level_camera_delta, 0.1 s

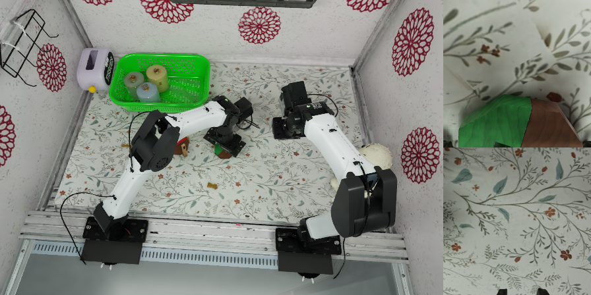R 201 761 472, -5 92 38, 100 1 10, 22. L 11 899 483, 0 100 -1, 82 0 -57, 93. Camera 912, 0 88 48, 100 0 0

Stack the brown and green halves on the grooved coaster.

R500500500500500500500 L501499501501521500501
